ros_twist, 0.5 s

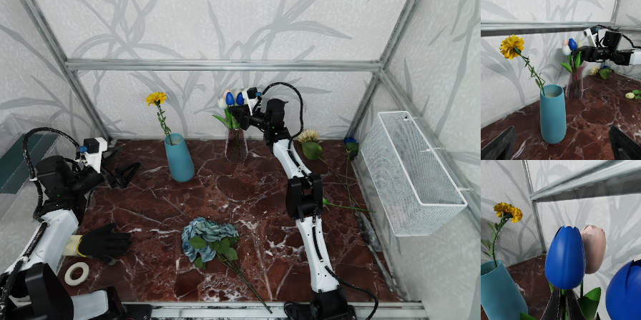R 651 -29 262, 45 89 4, 89 -44 -13, 3. L 378 282 299, 76 -64 -10, -65 -76 2, 95. Camera -115 -63 885, 64 0 -77, 0 -100 0

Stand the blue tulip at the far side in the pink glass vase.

right_twist: {linear: {x: -0.002, y: -0.005, z: 0.000}, angular: {x: 0.00, y: 0.02, z: 0.00}}
right_gripper: {position: 0.023}
left_twist: {linear: {x: 0.000, y: 0.000, z: 0.000}, angular: {x: 0.00, y: 0.00, z: 0.00}}
left_gripper: {position: 0.095}
